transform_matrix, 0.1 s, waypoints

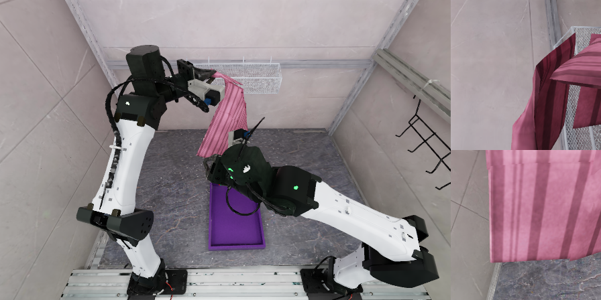R 251 101 377, 68 57 -46, 20 -75 -63, 45. L 449 102 538, 64 -76 -6, -5 4 -100, 11. Camera -51 68 801, 64 0 -77, -1 -100 0
right matrix: 0.705 0.201 0.680 0.251 -0.339 -0.747 0.572 0.101 0.623 -0.634 -0.458 0.377; gripper: 0.045
left matrix: -0.763 -0.047 0.645 0.449 -0.646 0.036 -0.762 0.102 0.013 -0.998 -0.058 0.538; gripper: 0.011

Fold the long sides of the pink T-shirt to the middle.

right matrix: 0.685 0.251 0.683 0.275 -0.398 -0.656 0.641 0.117 0.610 -0.711 -0.350 0.392; gripper: 0.041
left matrix: -0.762 -0.040 0.646 0.448 -0.647 0.034 -0.762 0.102 0.008 -0.999 -0.052 0.538; gripper: 0.000
